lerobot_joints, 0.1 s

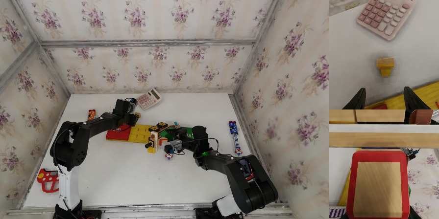R joints 19 86 29 36 -35 -77, 332 -89 134, 54 79 -29, 50 -3 87, 52. L joints -21 122 82 -8 0 4, 511 111 53, 64 -24 -73, -41 -91 -6, 55. Camera -126 -59 878, 65 -2 -76, -2 -100 1
{"right_j1.pos": 18.5, "right_j2.pos": 86.2, "right_j3.pos": 29.1, "right_j4.pos": 35.8, "right_j5.pos": -35.4, "right_j6.pos": -76.8, "right_grip.pos": 55, "left_j1.pos": -21.0, "left_j2.pos": 121.6, "left_j3.pos": 81.5, "left_j4.pos": -7.6, "left_j5.pos": -0.4, "left_j6.pos": 3.8, "left_grip.pos": 59}

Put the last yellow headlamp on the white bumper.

{"right_j1.pos": 18.5, "right_j2.pos": 86.2, "right_j3.pos": 29.1, "right_j4.pos": 35.8, "right_j5.pos": -35.4, "right_j6.pos": -76.8, "right_grip.pos": 11, "left_j1.pos": -20.7, "left_j2.pos": 124.0, "left_j3.pos": 83.2, "left_j4.pos": -4.4, "left_j5.pos": 1.1, "left_j6.pos": 2.1, "left_grip.pos": 59}
